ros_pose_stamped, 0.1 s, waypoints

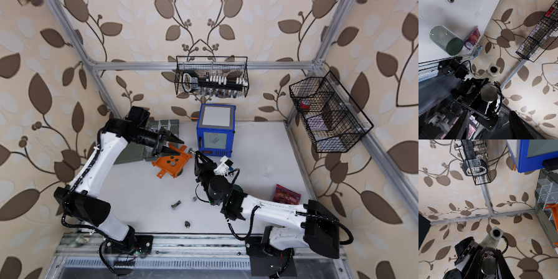R 260 -4 316, 91 40 8, -1 22 -98, 15. L 276 69 343, -8 -91 -40, 51 -38 77, 45. Camera -127 -61 895, 63 2 -78, 1 -100 -2
right_pose: {position: {x: 0.2599, y: -0.0037, z: 0.3164}, orientation: {x: -0.527, y: 0.428, z: -0.337, w: 0.652}}
right_gripper: {position: 0.0150}
left_pose: {position: {x: 0.2759, y: 0.0692, z: 0.3427}, orientation: {x: 0.811, y: 0.204, z: -0.177, w: 0.519}}
left_gripper: {position: 0.0447}

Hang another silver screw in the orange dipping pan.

right_pose: {position: {x: 0.2599, y: -0.0036, z: 0.3164}, orientation: {x: -0.531, y: 0.427, z: -0.335, w: 0.651}}
right_gripper: {position: 0.0000}
left_pose: {position: {x: 0.2775, y: 0.0548, z: 0.3351}, orientation: {x: 0.817, y: 0.202, z: -0.172, w: 0.512}}
left_gripper: {position: 0.0452}
